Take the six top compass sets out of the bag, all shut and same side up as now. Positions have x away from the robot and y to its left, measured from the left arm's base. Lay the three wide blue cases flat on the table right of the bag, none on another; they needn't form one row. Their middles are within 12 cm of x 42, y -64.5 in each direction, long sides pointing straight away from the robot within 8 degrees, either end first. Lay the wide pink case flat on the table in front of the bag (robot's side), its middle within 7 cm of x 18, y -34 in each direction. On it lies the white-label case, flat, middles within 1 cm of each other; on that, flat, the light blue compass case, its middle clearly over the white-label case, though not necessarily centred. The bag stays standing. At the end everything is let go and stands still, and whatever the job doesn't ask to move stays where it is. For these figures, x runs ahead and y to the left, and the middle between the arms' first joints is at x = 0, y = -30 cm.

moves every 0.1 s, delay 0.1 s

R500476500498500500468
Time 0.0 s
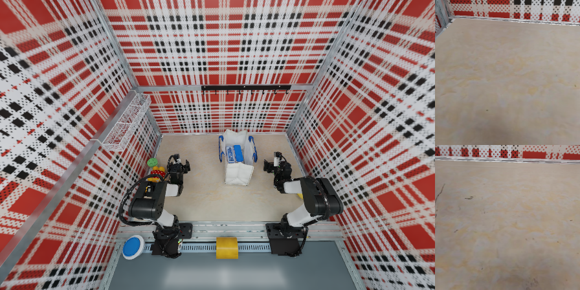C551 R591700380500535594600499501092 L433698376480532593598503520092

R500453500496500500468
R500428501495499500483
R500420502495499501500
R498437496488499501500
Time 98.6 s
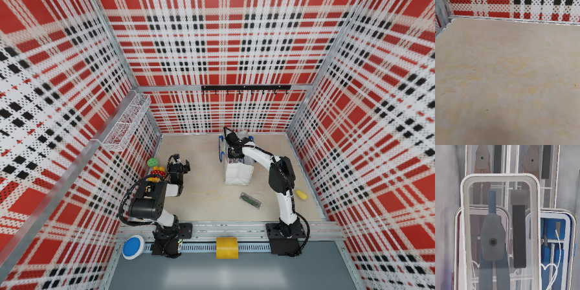C551 R528698387500591540600500500042 L433698376480532593598503520092

R500506501
R500506501
R500505500
R500505501
R500505501
R500482498
R501458495
R501435491
R504426486
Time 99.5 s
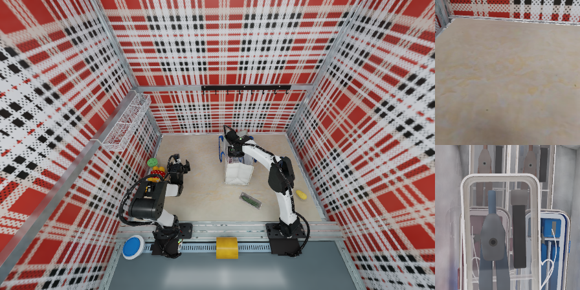C551 R527691388499591541600501500042 L433698376480532593598503520092

R510430477500496499490
R512439470501491498490
R515446462502487499490
R514434458506483502490
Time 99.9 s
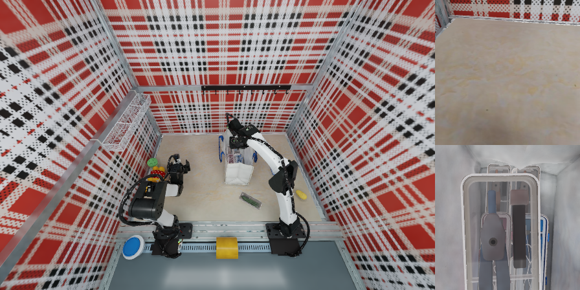C551 R528669386497589545600503502042 L433698376480532593598503520092

R514430450509479505490
R515438442508476504490
R514463441504475501490
R509480446501476499490
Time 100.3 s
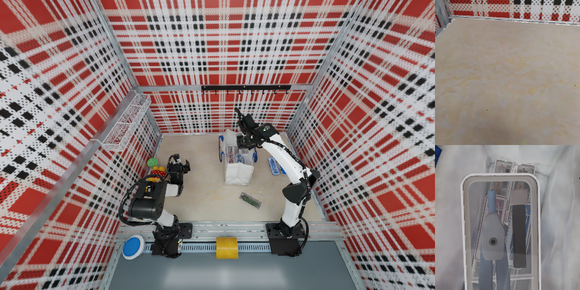C551 R534650372486585551598505518042 L433698376480532593598503520092

R507493450499476498490
R502497465499482498490
R504497464499482499490
R506496460500482499490
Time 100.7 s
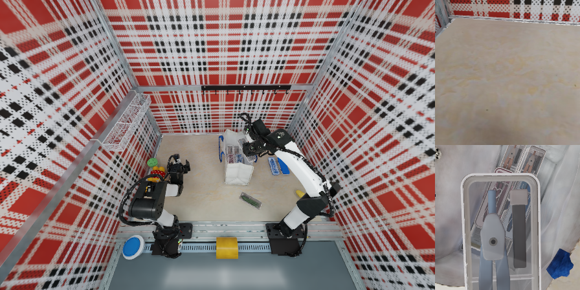C551 R538647359480585548594503535042 L433698376480532593598503520092

R510499451500480499490
R507495459501483500490
R506499459501482501490
R506506460500480500490
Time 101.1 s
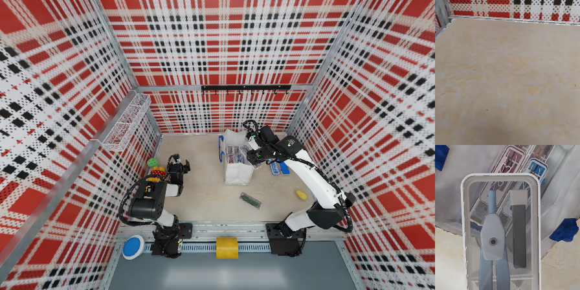C551 R542647348476586545588500547042 L433698376480532593598503520092

R507513457498479499490
R506516458499479500490
R505521460500481500490
R504527462499482500490
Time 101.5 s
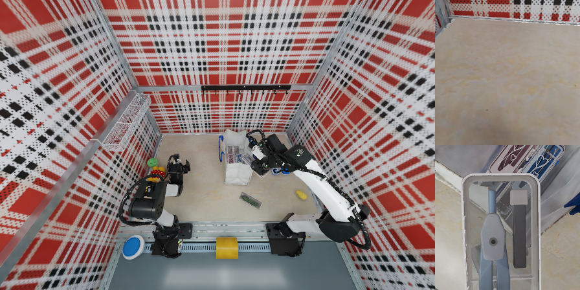C551 R546652336473588539580499560042 L433698376480532593598503520092

R500530470500484501490
R498533478500486502490
R496536482501488503490
R494525487501490504490
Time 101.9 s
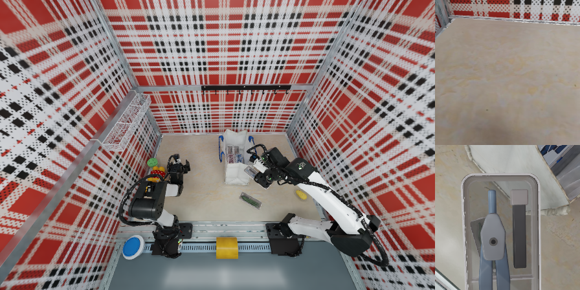C551 R550664327472591532573498569042 L433698376480532593598503520092

R492524490502490505490
R491527493502490505490
R493537491501490504490
R493528493501491504490
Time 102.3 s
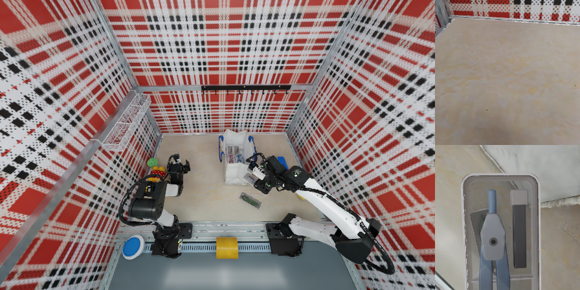C551 R551675323472591529569498573042 L433698376480532593598503520092

R492526494502491505490
R491528495502491505490
R493536492501490505490
R493528493501491504490
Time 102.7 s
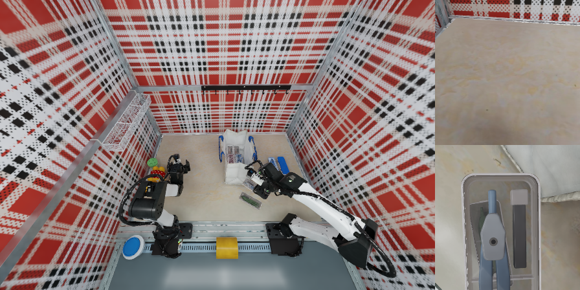C551 R552687321472592527565498576042 L433698376480532593598503520092

R492527494502491505490
R491528495502491505490
R492536493501491505490
R492529493501492504490
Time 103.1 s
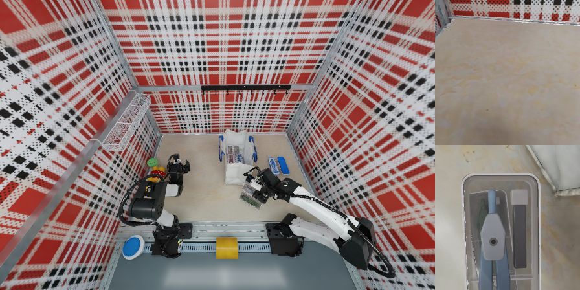C551 R552699319472593524561498579042 L433698376480532593598503520092

R491525496501492505490
R490521498502493506490
R491522497501494505490
R492521496500494504490
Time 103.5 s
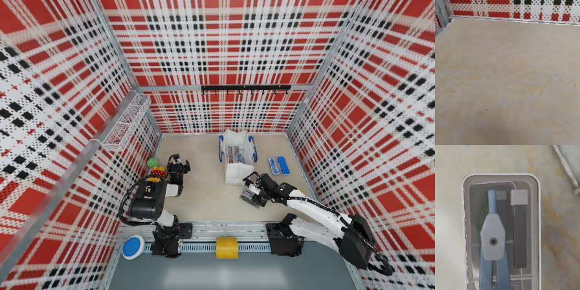C551 R553708318471593523558498581042 L433698376480532593598503520092

R492516497501495505490
R492513498501495505490
R492511497501495505490
R492509497500496504490
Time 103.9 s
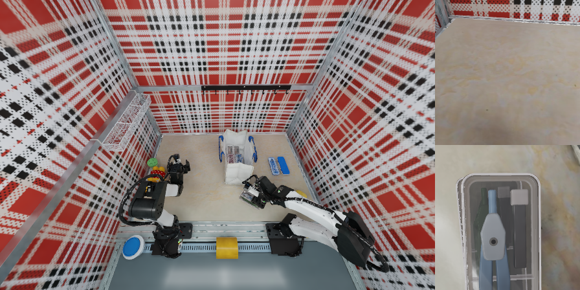C551 R552713318471593523558498582042 L433698376480532593598503520092

R493510496500496504490
R494510496500496504490
R494510495499496504490
R494507495499496504490
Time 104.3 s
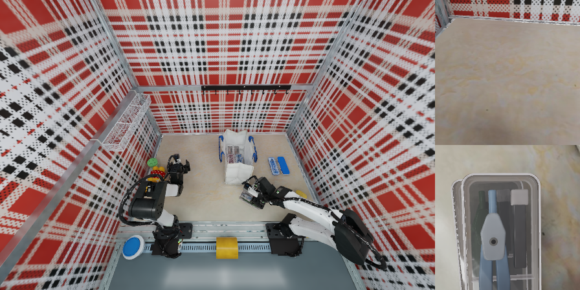C551 R552716318470593523557498582042 L433698376480532593598503520092

R494504495499496504490
R495503495499496503490
R496503494499496503490
R496503494499496503490
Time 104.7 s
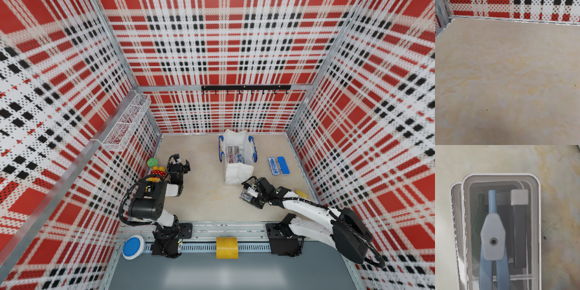C551 R552717318470592524557498582042 L433698376480532593598503520092

R496502494499496503490
R497502494499497502490
R498501494499498502490
R499501495
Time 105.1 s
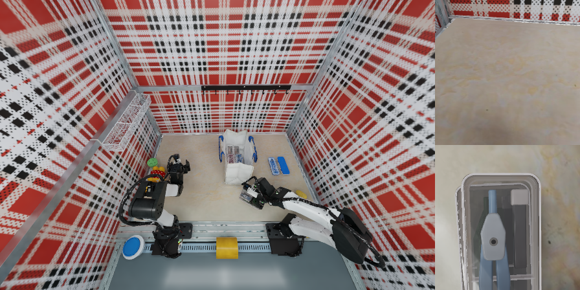C551 R551717318467592523556499583042 L433698376480532593598503520092

R500501496
R500501497
R500501498
R501501498
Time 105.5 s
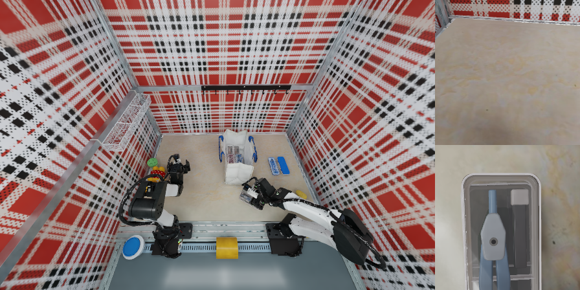C551 R550717317466591523555499584042 L433698376480532593598503520092

R501501498
R501501499
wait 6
R501501499499500499524
R501501499499500499524
R501501500500500499517
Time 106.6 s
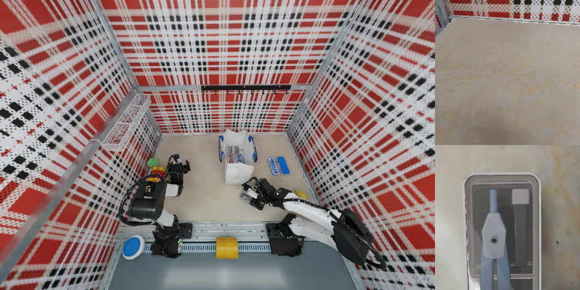C551 R550717317466591522554500584056 L433698376480532593598503520092

R500499502
R500499503
R500499503
R502488502
R505477500
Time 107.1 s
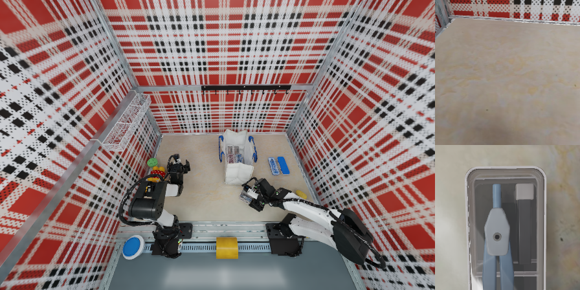C551 R551718316466592520554501584064 L433698376480532593598503520092

R508456499
R509438499
R506430508501503500500
R504433513498506498500
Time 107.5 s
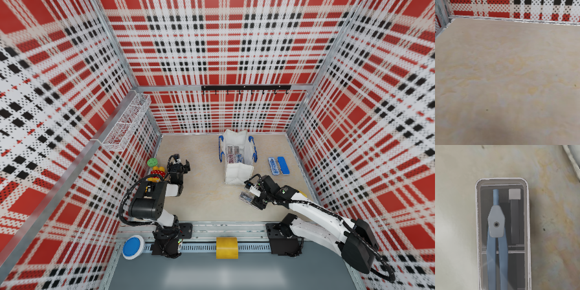C551 R551704317464590524555500583064 L433698376480532593598503520092

R500437518496508497500
R498439521496509497500
R498440524497511497500
R499437526498512498500
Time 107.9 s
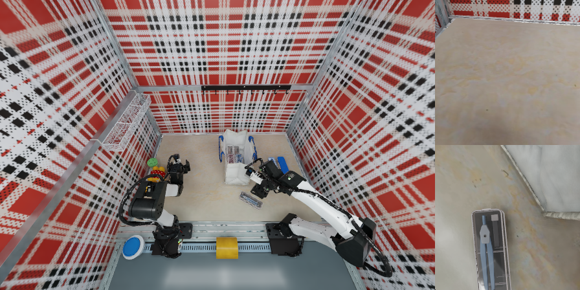C551 R549683325466591526560500580064 L433698376480532593598503520092

R498440532498514498500
R497445536497514497500
R496459537498516498493
R497470535499518499493
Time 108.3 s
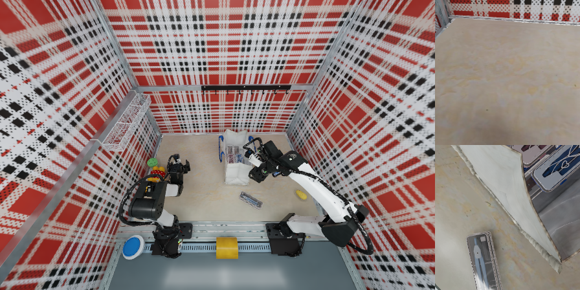C551 R545662337469590530569501572063 L433698376480532593598503520092

R499480529499518499500
R498484534500519500500
R496485540502521501500
R496488540502521501500
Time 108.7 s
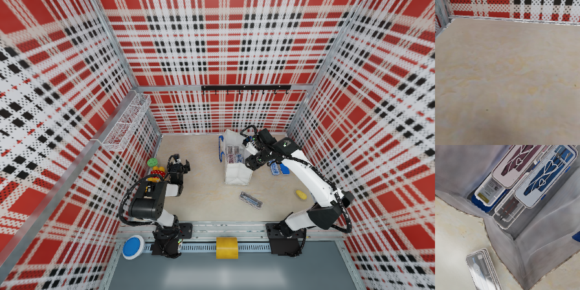C551 R541656347473591532580502560058 L433698376480532593598503520092

R495492542503521502500
R494494544504522502500
R495495544504521502500
R493497547505523503500
